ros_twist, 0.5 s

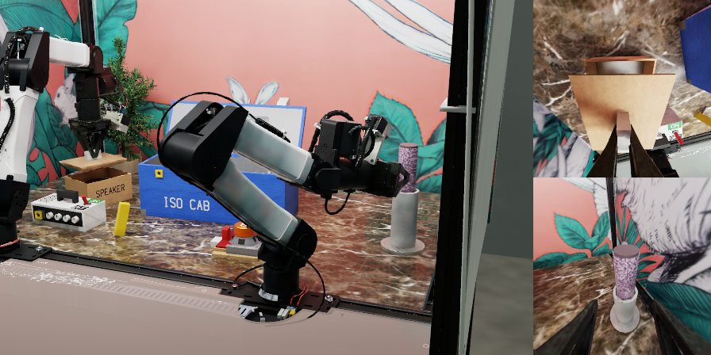R 271 -438 173, 89 -42 -19, -43 -90 0, 70. L 363 330 128, -3 -3 -100, -39 -92 4, 14. Camera -973 -642 518, 90 34 -27, 35 -94 0

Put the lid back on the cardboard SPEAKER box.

right_twist: {linear: {x: 0.000, y: 0.000, z: 0.000}, angular: {x: 0.00, y: 0.00, z: 0.00}}
right_gripper: {position: 0.070}
left_twist: {linear: {x: 0.007, y: -0.006, z: -0.007}, angular: {x: -0.02, y: 0.02, z: -0.01}}
left_gripper: {position: 0.000}
